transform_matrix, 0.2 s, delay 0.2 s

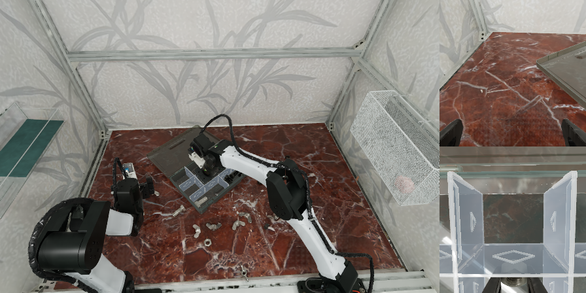R 416 74 37, 28 24 -93, 64 -77 -1, 23. L 384 342 81, 90 27 -35, 27 -96 -7, 93. Camera -120 36 816, 67 -3 -74, -5 -100 0
right matrix: 0.718 0.639 0.276 0.416 0.594 -0.769 0.236 0.074 0.363 -0.006 -0.932 0.037; gripper: 0.023
left matrix: 0.355 0.266 0.896 0.384 0.028 -0.961 0.274 0.342 0.934 -0.072 -0.349 0.081; gripper: 0.093

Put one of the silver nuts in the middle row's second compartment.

right matrix: 0.718 0.639 0.276 0.414 0.594 -0.769 0.237 0.073 0.364 -0.006 -0.931 0.043; gripper: 0.038
left matrix: 0.355 0.266 0.896 0.384 0.027 -0.961 0.274 0.342 0.935 -0.073 -0.348 0.081
